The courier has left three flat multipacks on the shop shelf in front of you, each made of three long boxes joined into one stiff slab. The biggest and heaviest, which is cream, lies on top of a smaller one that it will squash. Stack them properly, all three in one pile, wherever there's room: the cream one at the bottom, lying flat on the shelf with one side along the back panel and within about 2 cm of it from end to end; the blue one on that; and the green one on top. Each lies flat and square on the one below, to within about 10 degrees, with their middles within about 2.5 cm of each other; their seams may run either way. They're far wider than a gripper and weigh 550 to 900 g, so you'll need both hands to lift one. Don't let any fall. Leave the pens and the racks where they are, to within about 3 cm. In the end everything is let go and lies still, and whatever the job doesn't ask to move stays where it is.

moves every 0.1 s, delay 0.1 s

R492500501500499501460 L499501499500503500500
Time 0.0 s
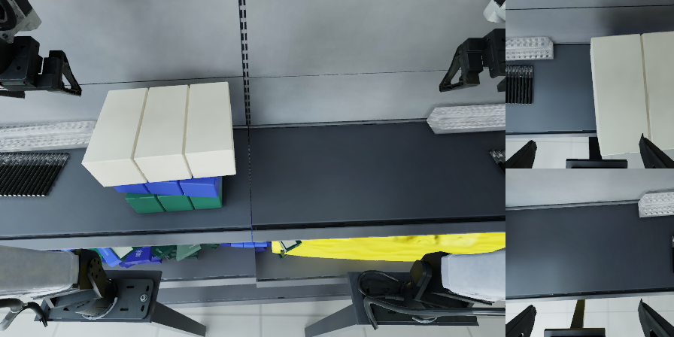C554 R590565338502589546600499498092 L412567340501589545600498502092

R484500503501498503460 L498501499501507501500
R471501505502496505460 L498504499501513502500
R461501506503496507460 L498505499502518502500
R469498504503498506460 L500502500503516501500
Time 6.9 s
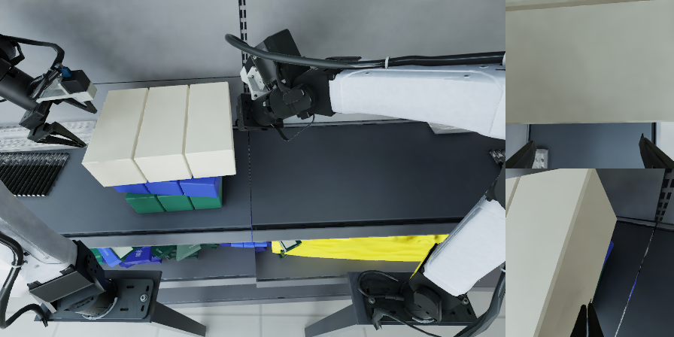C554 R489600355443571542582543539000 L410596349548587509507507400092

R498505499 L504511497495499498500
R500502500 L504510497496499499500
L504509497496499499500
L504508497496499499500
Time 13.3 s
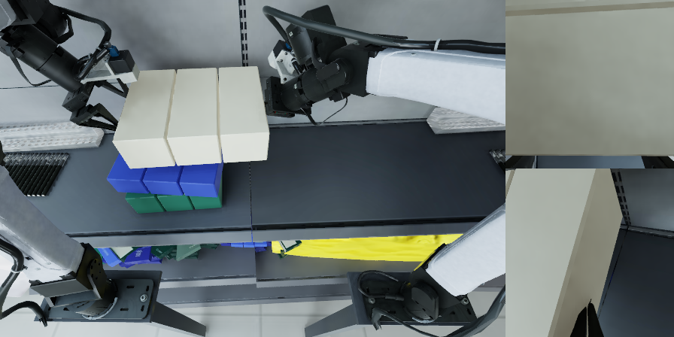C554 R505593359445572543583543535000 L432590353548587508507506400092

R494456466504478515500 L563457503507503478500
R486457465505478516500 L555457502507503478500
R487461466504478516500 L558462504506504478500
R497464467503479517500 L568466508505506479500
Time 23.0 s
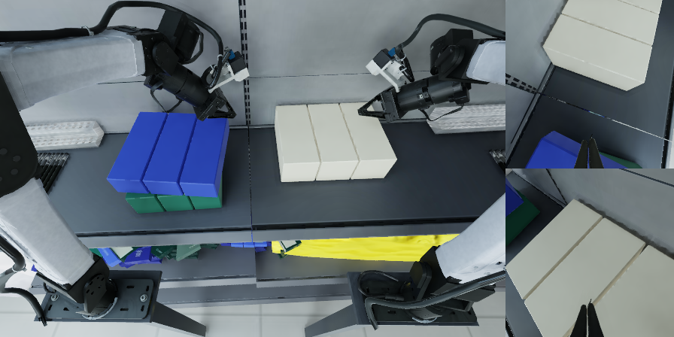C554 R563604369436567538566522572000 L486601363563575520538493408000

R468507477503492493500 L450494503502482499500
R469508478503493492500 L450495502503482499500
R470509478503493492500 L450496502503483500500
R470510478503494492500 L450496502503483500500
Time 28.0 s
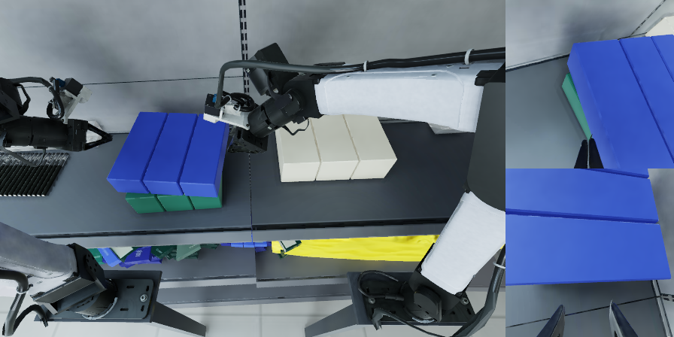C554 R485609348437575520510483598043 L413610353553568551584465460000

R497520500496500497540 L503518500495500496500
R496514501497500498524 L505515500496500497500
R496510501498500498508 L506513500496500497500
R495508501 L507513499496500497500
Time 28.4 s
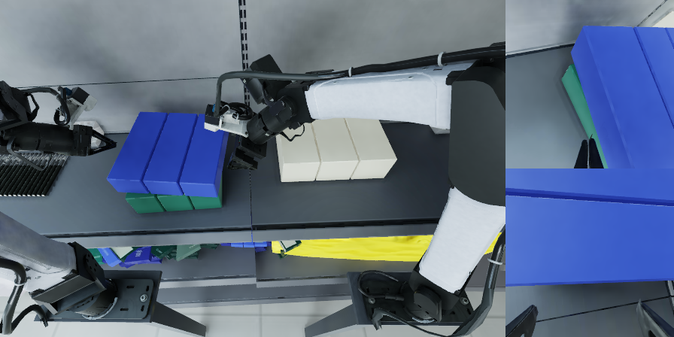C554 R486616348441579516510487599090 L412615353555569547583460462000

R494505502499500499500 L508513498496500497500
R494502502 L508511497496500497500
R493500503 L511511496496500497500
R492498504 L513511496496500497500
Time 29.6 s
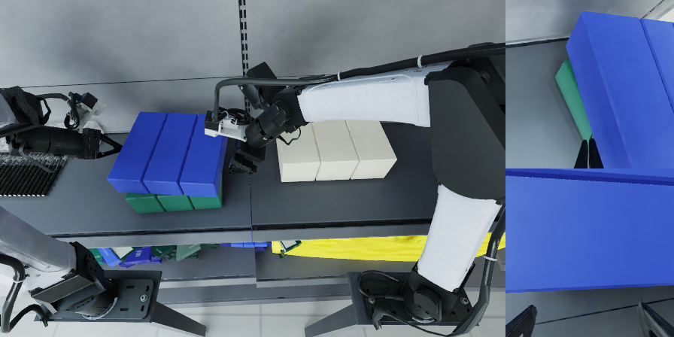C554 R485620348443581515510489599090 L416619353557569544582456464000

R496497500 L501503497
R498499499
hold
hold
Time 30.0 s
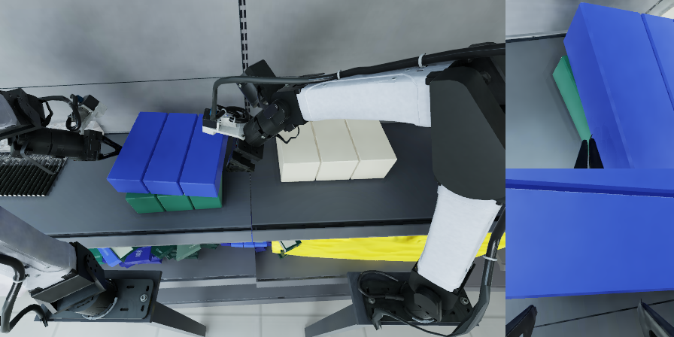C554 R484619349442580516510488599090 L416620353558569544582454464000

hold
R496500500 L504500500
R492500500 L508500500
R492500500 L508499500
R494499499499499500500 L508496500
R495497498499499501500 L506494500502500499500
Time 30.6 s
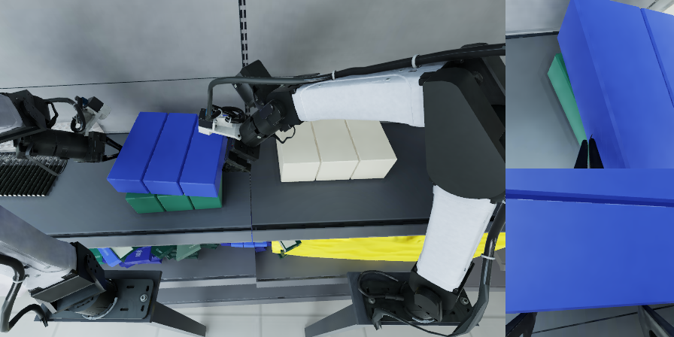C554 R482619349442580516510488599090 L418621352558569542581454465000

R494496497499498502500 L508492500502501498500
R493495496499498502500 L511490499503502497500
R493495496499498502500 L510490499503502497500
R494495496499498502500 L510490499503502497500
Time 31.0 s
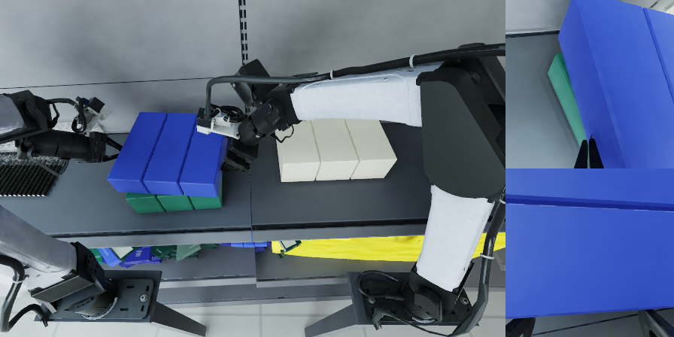C554 R481618349442580516510488599090 L418621352558569543581453465000

R494495496499498502500 L510490500503502497500
R494495496499498502500 L510490500503502497500
R494495496499498502500 L509490499503502497500
R494495496499498502500 L509490499503502497500
R494495496499498502500 L509490500503502497500
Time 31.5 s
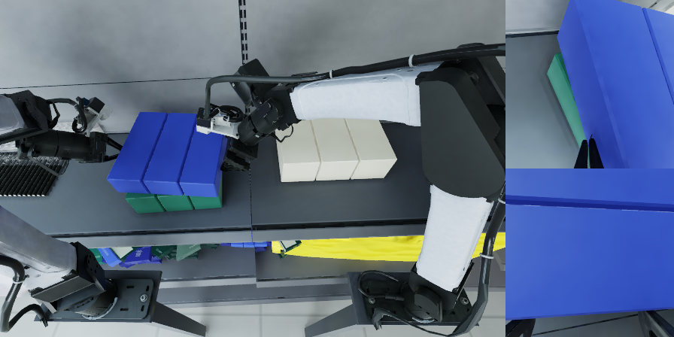C554 R481618349442580515509488599090 L419621352558569543581453465000

R495495496500498503500 L508491501503502497500
R495495496500498503500 L508491501502502497500
R495496496500498503500 L507492501502502497500
R495496496500498502500 L506492502503501497500
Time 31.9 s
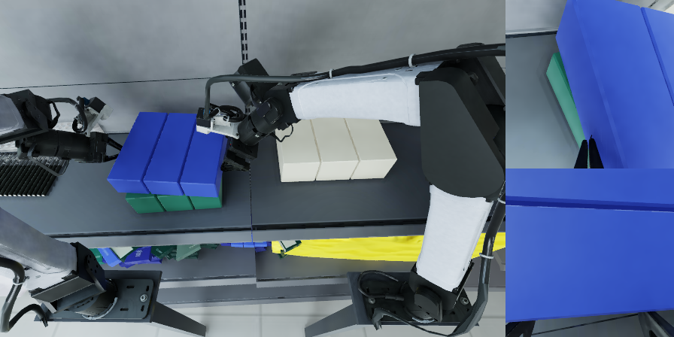C554 R481618349442580515509488599090 L419621352557570543582454465000

R495496496 L506492502503501497500
R495496496500498503500 L507492501502501496500
R495496496500498503500 L507492502502502496500
R496496496 L507493502502502496500
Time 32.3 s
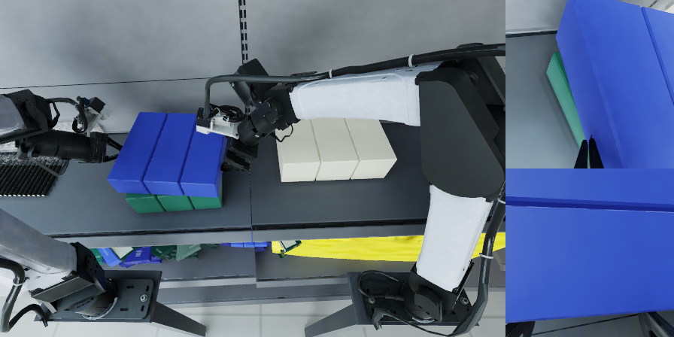C554 R481618349442580515509488599090 L419621352557570543582455465000

R491494493499495504500 L510493501504502495500
R487491489499492505500 L514494500505503494500
R482485487500490508500 L520490499504504491500
R478479486500489510500 L525486499504505488500
R484466489502489512500 L528481501504505488500
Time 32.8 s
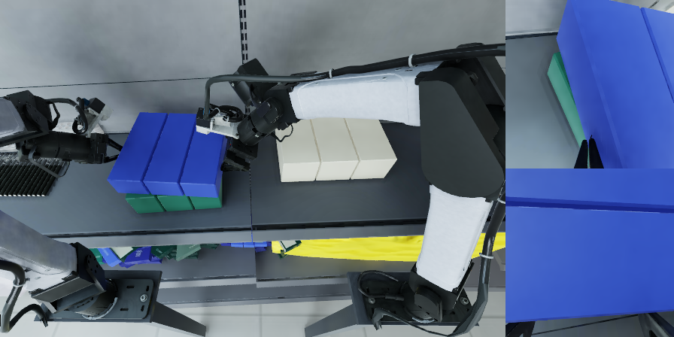C554 R481618349442580515509488599090 L419621352556570544583456465000

R488456491503490513500 L530478502504505488500
R490451492504490514500 L530476503504505488500
R492450490503489515500 L534474503504506487500
R492449489504489515500 L536473503504506486500
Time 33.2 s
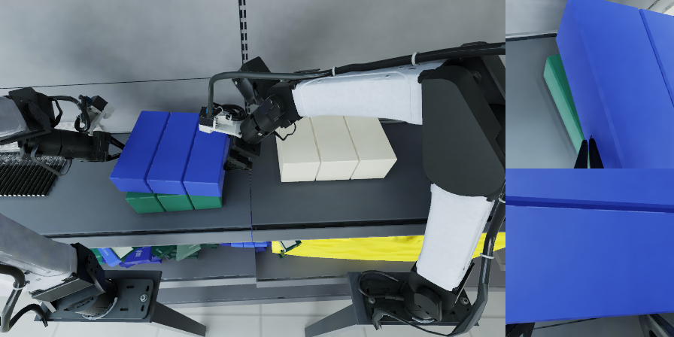C554 R483618349442580513508489599090 L421619352556570544583456465000

R491449487504489515500 L537473503504506486500
R488452486504489515500 L534474502504506486500
R488456485503489514500 L533476501504507486500
R489460484502489513500 L533477501505508487500
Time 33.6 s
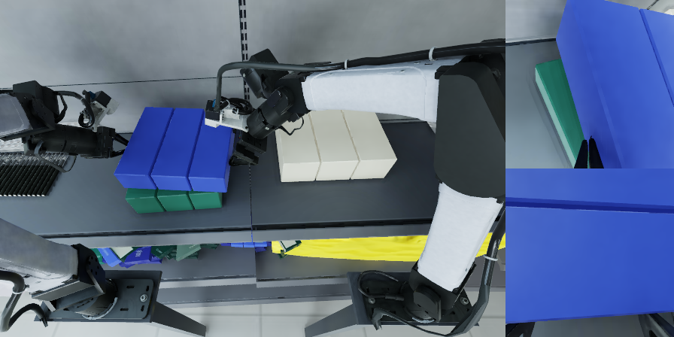C554 R486615350441580514508489599090 L424617353556570545583456466000

R490462483502490513500 L535476501505509487500
R490462484502490513500 L535476500506509487500
R491464483501490513500 L535475500506509486500
R491466482501490512500 L536476499506510486500
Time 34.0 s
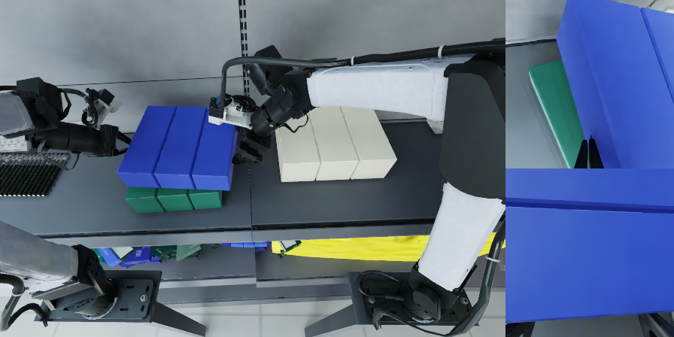C554 R488613351441580513508489599090 L426616353555570545583456466000

R489468481501490512500 L533478498505510486500
R486469481501490512500 L531479498505510486500
R485470481501490513500 L530480498505510486500
R485470481501490513500 L529480498505510486500
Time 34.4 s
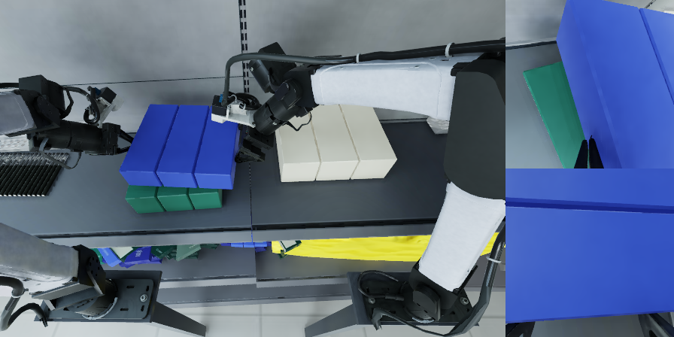C554 R490612351442580513508490599090 L428615353556570545583456465000

R485470481501490513500 L529480498505510486500
R485470481501490513500 L529480498505509486500
R485470481501490512500 L529480499506509486500
R485471481501490512500 L529480498505510486500
R485470482501490512500 L529480498505510486500
R485470481501490512500 L529479498505510487500
R489462485503490512500 L536476499506510486500
R494454489504490512500 L543472500506510486500
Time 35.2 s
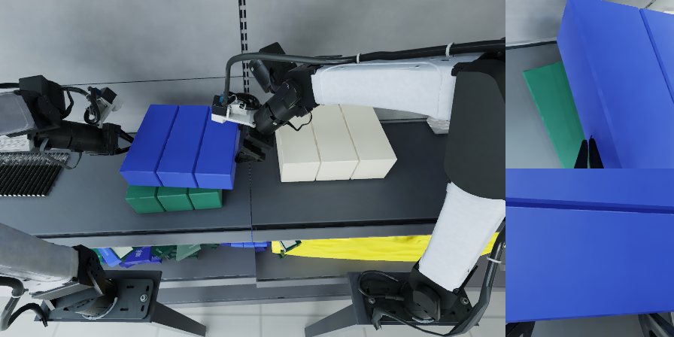C554 R490612350442580513508490599090 L428616353556570545583456465000

R505455487504487513500 L556469500502508485500
R511458485505483514500 L563467500499506484500
R502460483505483515500 L554471498498505484500
R503464481504483515500 L556473497498505485500
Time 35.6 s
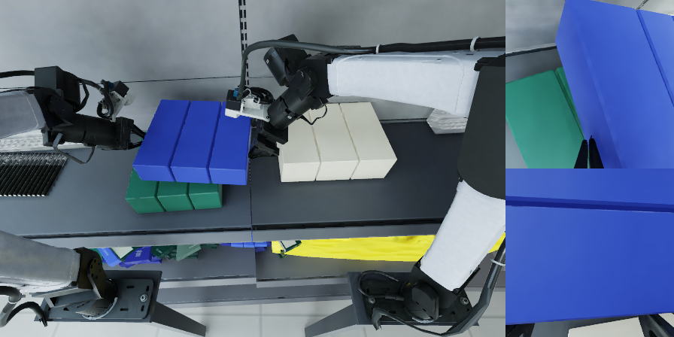C554 R499610352444582513508490599090 L437612355556570545583456465000

R507467481502483515500 L560473499500506486500
R508469480501484515500 L562472498502508486500
R507468482503483515500 L564473499501508486500
R507467484503483515500 L566475500501508487500
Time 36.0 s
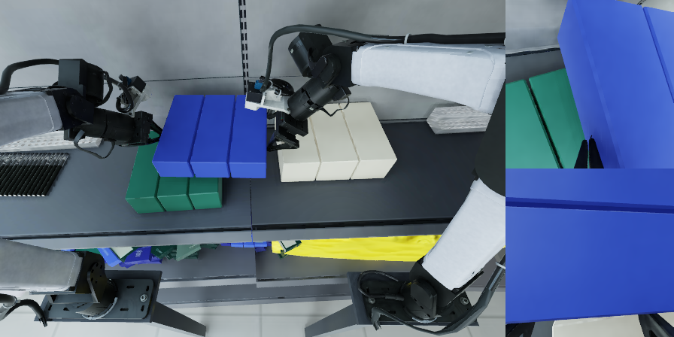C554 R509607355443581513505488599090 L447610356554571546584456469000

R504467484503483515500 L565477500501509487500
R504468487504484515500 L564474504502508487500
R504468490504484515500 L565472509503507488500
R503468492504485515500 L564470511504507489500
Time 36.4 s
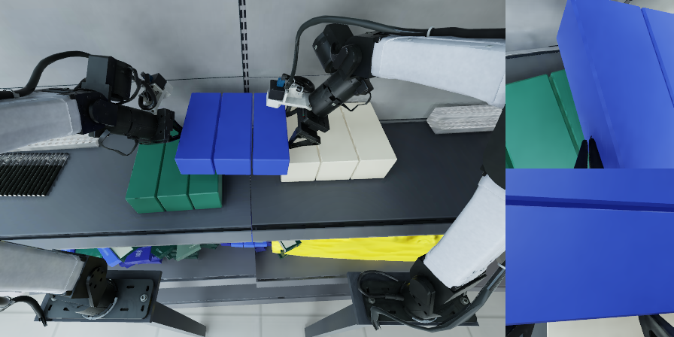C554 R521607357446583512504488599090 L459610357553571546585456470000

R503470495504485515500 L564467514505506489500
R504476497503486515500 L564464516507505489500
R504482497502487515500 L563464515507505489500
R506486497501487514500 L565463514507505489500
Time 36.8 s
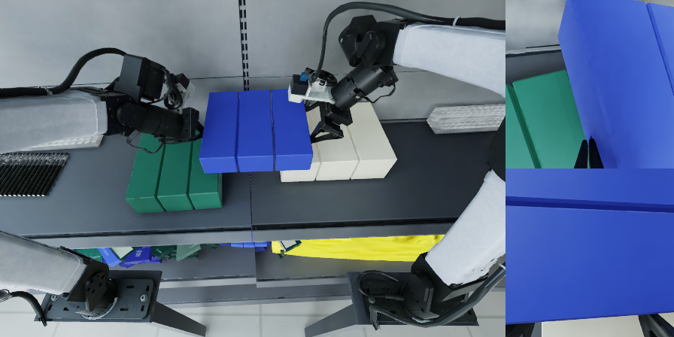C554 R533605360447584512501487599090 L471611358552572546585456472000

R509487498500488513500 L568462515508505489500
R506485497501488514500 L565460515509505489500
R505485498502489514500 L566458516509505489500
R505485498501489514500 L568457516509505488500
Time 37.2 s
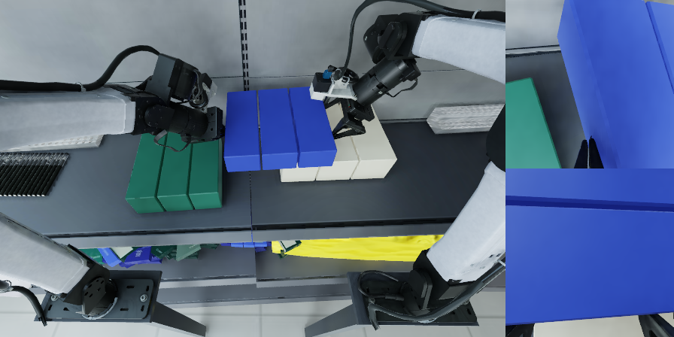C554 R546606363449586510499487599090 L484611360551572547586457474000

R495485496501490515500 L557458515509506488500
R491487495501490515500 L554458513509506488500
R495487495500491515500 L559458513509506489500
R505487498500492515500 L570458513509506489500
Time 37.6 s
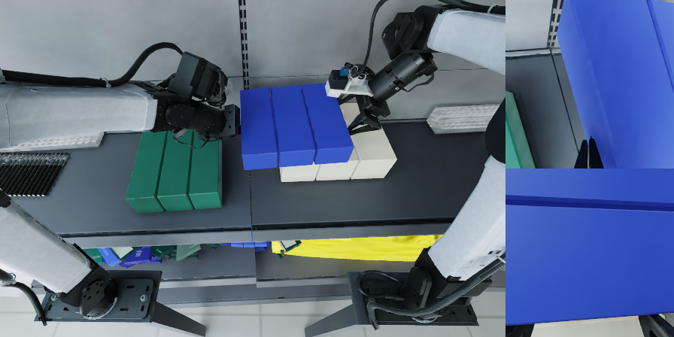C554 R555605365450586511497486599090 L493611361550572548587457475000

R497488495500492516500 L561458511508506488500
R489489495500492516500 L554459509508506488500
R493488496500493516500 L558460510508506489500
R503489498499494516500 L570461511508507489500
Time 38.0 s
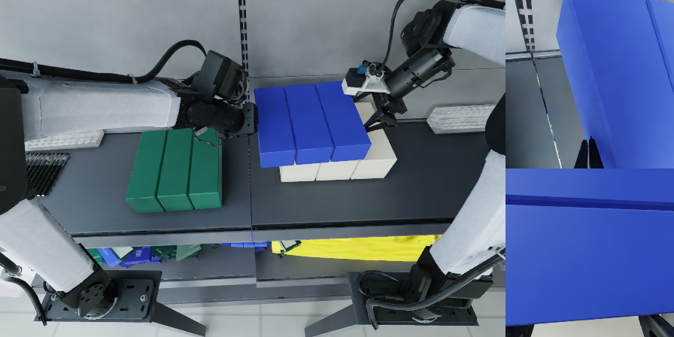C554 R564605367451587510496486599090 L502611363550572548587457475000

R496490497500494516500 L562461510508507489500
R489490497500493516500 L555461508508507488500
R487490497500494517500 L554462508507506488500
R492491498499496517500 L559462509508507488500
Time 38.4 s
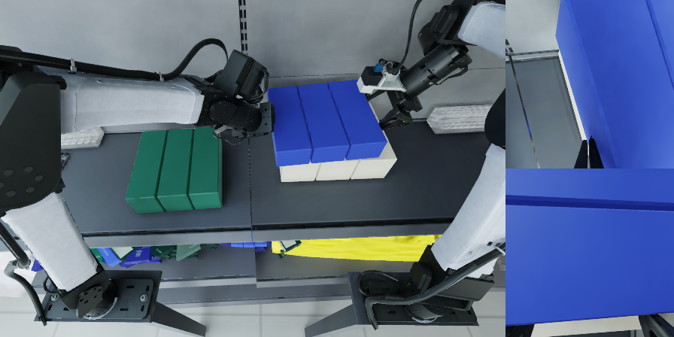C554 R572605368452587510496486599090 L510612364550573548587457475000

R492494497499496517500 L560463508508507488500
R487494497499496517500 L555463507508507489500
R482492496499496517500 L550462506508507489500
R477492497499497517500 L546462507509507488500
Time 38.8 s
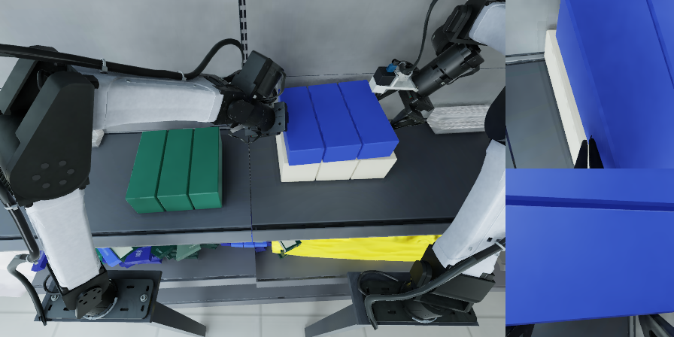C554 R579607370451587510496487599090 L517614365550573547587457475000

R475494497499497517500 L544462507509508487500
R473495498499498517500 L543463507509508487500
R474496498499498517500 L544462507509508487500
R474496499499498516500 L544461507510508486500
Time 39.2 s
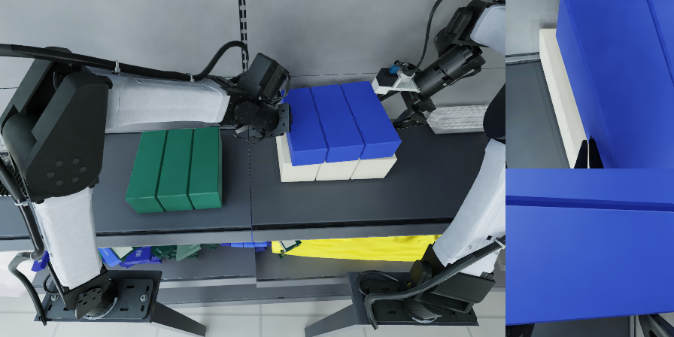C554 R581609371451587510496487599090 L519616366549573547587458475000

R474496499499498516500 L545460507510508486500
R473494498499498516500 L543459506510508487500
R471492497499498516500 L542458504509508487500
R470491496500498516500 L541456503509508487500
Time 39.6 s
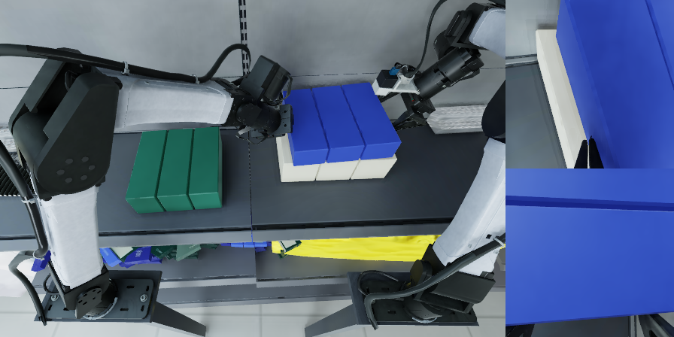C554 R582610372451587510496487599090 L520617367550573547587457475000

R470490496500498516500 L541455503509508487500
R470490495499498516500 L541456503509508487500
R470490493498498517500 L541457502509509487500
R470490493498498517500 L541457502509509487500
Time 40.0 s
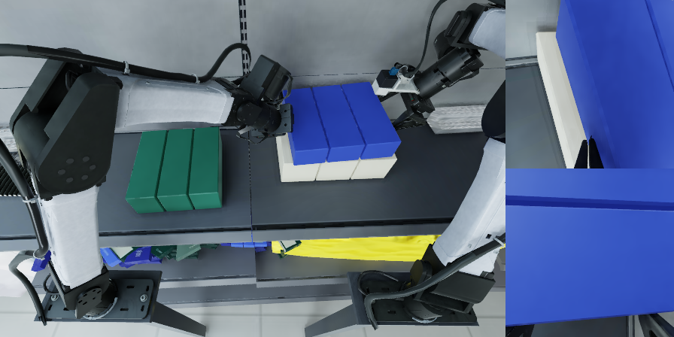C554 R582610372452587511496486599090 L520616368549573548587457475000

R470490494499498517500 L541457502509509487500
R473497492496498514500 L539467501509507487500
R476505491494498512500 L537476501508505486500
R473512488493498515500 L539477502509506488500
R467518483491498519500 L538479501507508492500
R469516482491498518500 L532484501506507494500
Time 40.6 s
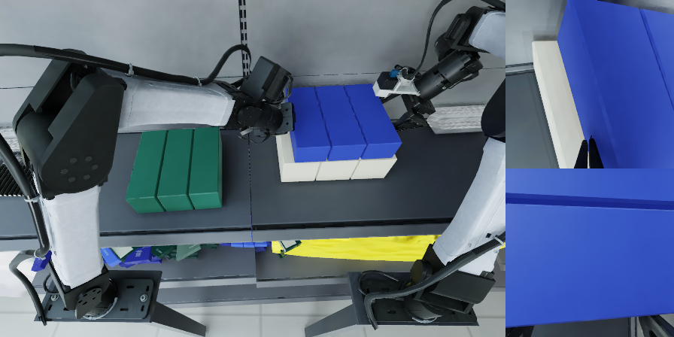C554 R584614373453587510498488599090 L522617369551570551586456474000

R472511482492498516500 L528483502506506494500
R475509483492498514500 L525485503505506495500
R477510482492498513500 L523489503505505496500
R477510482492498512500 L522489504505505496500
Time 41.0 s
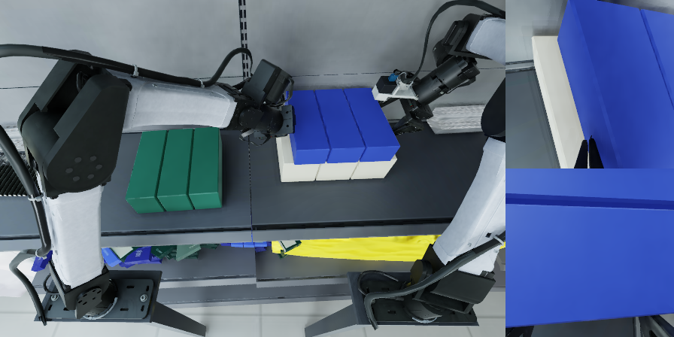C554 R584615372451587510499488599090 L522618369550570550586457474000

R479511482492498511500 L520490505505504497500
R481511482492498510500 L517491506505503497500
R484511482492499510500 L515491507505502497500
R486511482491499509500 L512492508505501498500
R488512482491499508500 L510493509505501499500
R488512483492499508500 L510493509505501499500
R487512483492499508500 L510493509505501498500
R487511482492499508500 L510493509505501498500
R487512482491499508500 L510493509505501499500
R487512482492499508500 L510493509505501499500
R487512482492499508500 L510493509505501498500
R487512482491499508500 L510493509505501498500
R487512482491499508500 L510493509505501499500
R487511482492499508500 L510493509505501498500
R500508484493500505500 L496490514506498500500
R513505486494501502500 L481488518506495502500
R522503488495501500500 L471486521507493503500
R524495490496501500500 L470482517506494503500
R524488491 L471479514505496502500
R519480488499500499500 L468482512505496502500
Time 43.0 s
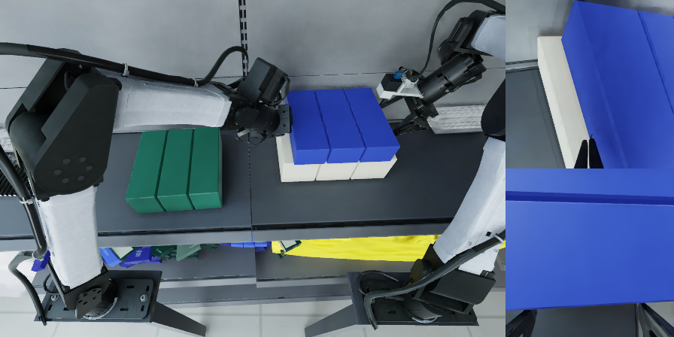C554 R586612372450586508499490600090 L519616368551570550586456473000

R513476484 L465486510505495503500
R508472481500500499500 L463490510505495504500
R508466481502500498500 L464490511505495505500
R496466479502500498500 L459492511506495505500
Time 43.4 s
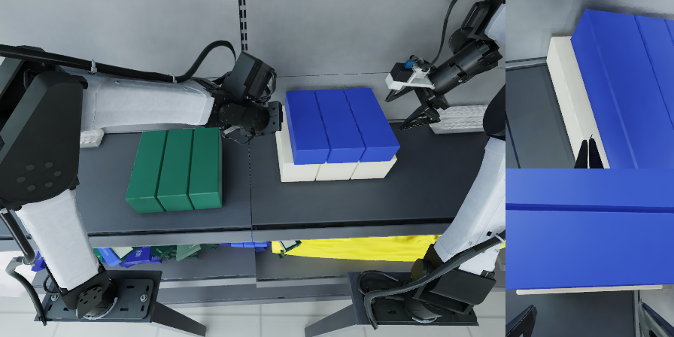C554 R587605369449586506499492600090 L513612365553570549585455472000

R483468478502500498500 L454494510507495505500
R474473475 L451495509507494504500
R478485476 L463494513507494504500
R477495478496502500500 L463494512507495504500
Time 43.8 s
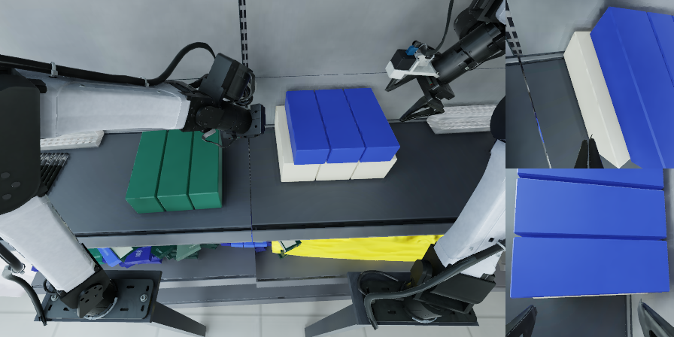C554 R580596366450586510496487599090 L504611363552570549585456472000

R475501481495503500500 L459497511507495505500
R466502478495503499500 L451499509507495505500
R462500478497503500500 L451497510508495505500
R463499477498504502500 L451497508508495505500
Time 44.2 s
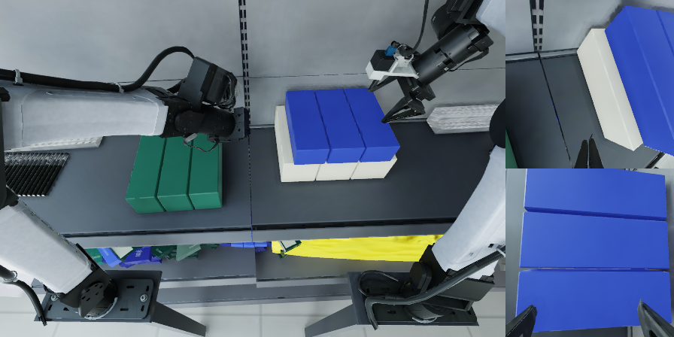C554 R568595365450586510495486599090 L494612360552569550586457471000

R465501477498504503500 L452497508508495506500
R479503480496504502500 L463497510507495506500
R479504480497504503500 L463497511508495506500
R476504482500504504500 L458499509509495507500
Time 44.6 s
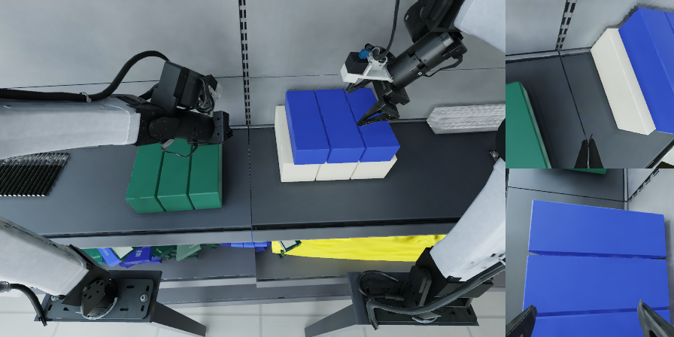C554 R554595363446583513496481598090 L484611358551568552586459469000

R467504479501503505500 L451500508510495508500
R479502479499503504500 L461498510509495507500
R480504479498504504500 L462498509509495507500
R477506482500504505500 L458499508509495508500
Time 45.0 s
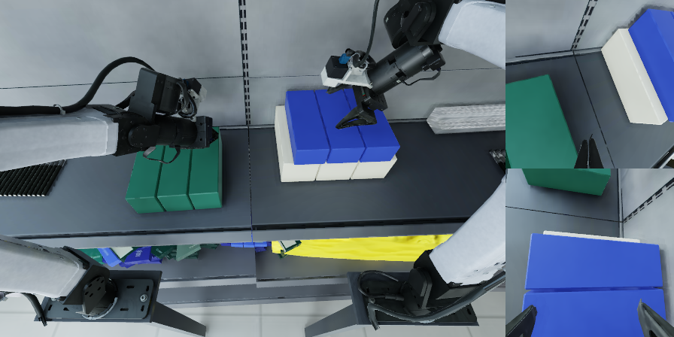C554 R543594361441579519496474597090 L475611356550566556587462467000

R468507480501503506500 L451500506510495508500
R481506480498503504500 L461498509509495508500
R483507481498504503500 L462499508508496508500
R479508484500505504500 L459500507508496508500
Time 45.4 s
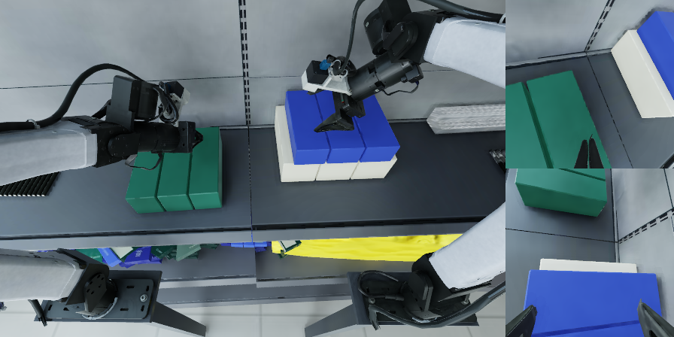C554 R532594359436573522496468595090 L466611355548564559587465466000

R471509481501504504500 L451501505509495508500
R485511482498505501500 L462499506508495508500
R488512485497506500500 L463499505507496507500
R485513489499506499500 L459500504506496507500
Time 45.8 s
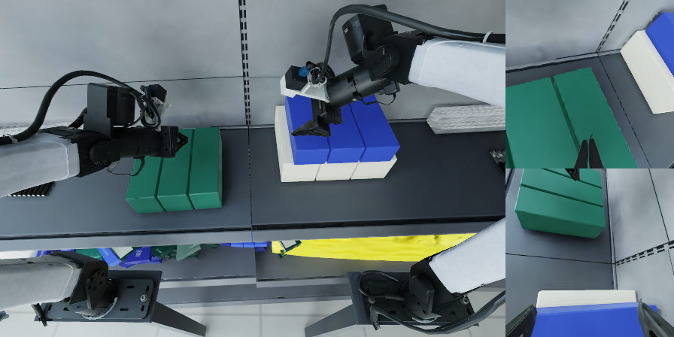C554 R519593355429566525497463593090 L457611354547562563588469465000

R476513487500506500500 L451502503506495507500
R489514489498506498500 L463502503505496507500
R492518492497508496500 L464503501503497507500
R488520496498508496500 L460504500503497507500
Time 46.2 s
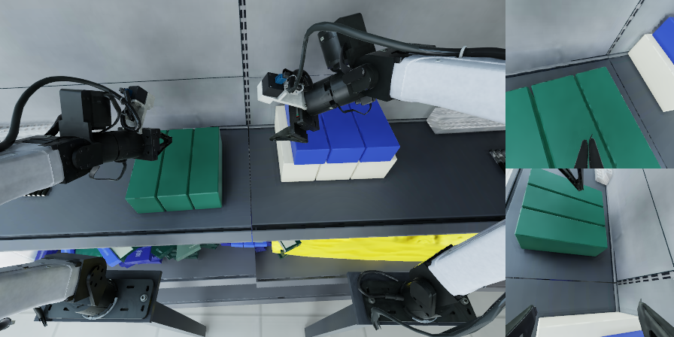C554 R507593352426562525497460592090 L448610353545560566589471465000

R479524495498507496500 L452503500503496507500
R491528497496507494500 L464502501503497506500
R493539502494508492500 L465504500503498506500
R490543506495508492500 L461506499502498506500
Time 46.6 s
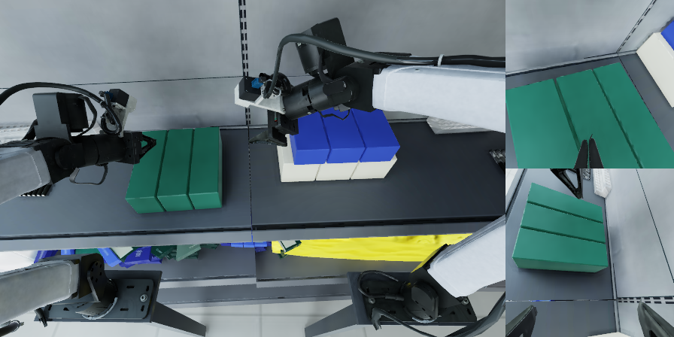C554 R496593350424559526498457590090 L439611351544559568590473465000

R483547505495507492500 L453508497501497506500
R494539505496507492500 L465506499501498506500
R498538509496507492500 L467509500500499505500
R499535513497507492500 L466512500499499504500
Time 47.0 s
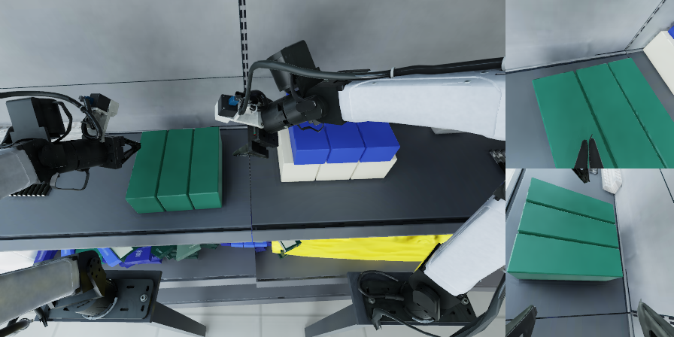C554 R487602349425562523496461592090 L430612349544558568590473465000

R496538513496507492500 L463512501498497504500
R497534512497506492500 L467508503499498504500
R502525512499506493500 L471503505501498505500
R505520513500506494500 L473502507501498505500
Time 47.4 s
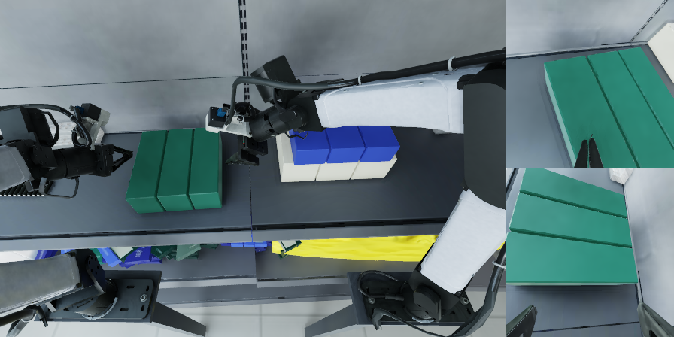C554 R482612350428566520495466594090 L423617346546560565589468467000

R506519513500506494500 L475502508500498505500
R507519512499506494500 L476503508499497505500
R508520511499506494500 L476503508499497505500
R509519511499506494500 L476502508499497505500
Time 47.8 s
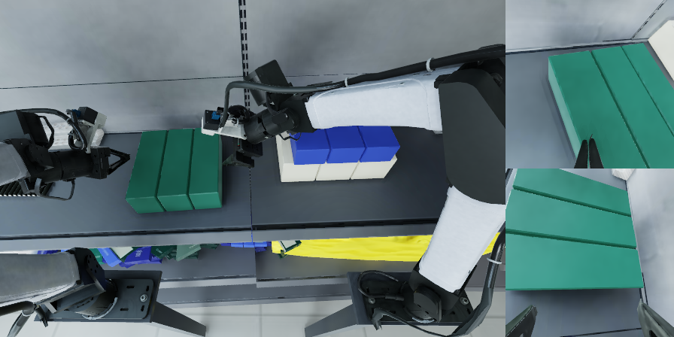C554 R480614351428567520495467594090 L422618346548560564588467466000

R509518511500506494500 L476503509499497505500
R509518511500506493500 L476503509499496506500
R509516511500505494500 L477502508500496506500
R511514511500505494500 L478501508500496506500
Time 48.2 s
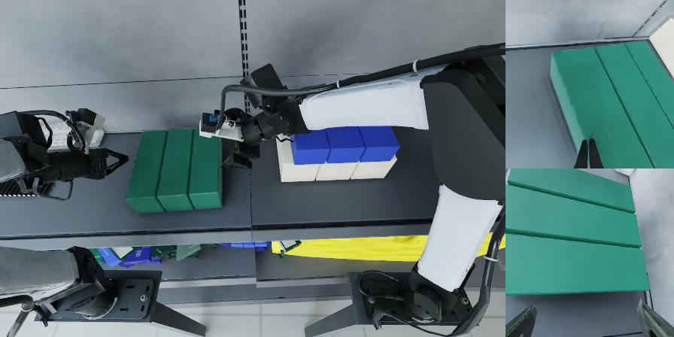C554 R479616351429568519495468595090 L420620346549561563587465466000

R513513509500505494500 L479500508500496506500
R514512508500505494500 L480500508500496506500
R514512508500505494500 L479499508500496506500
R514512508500505494500 L479499508500496506500
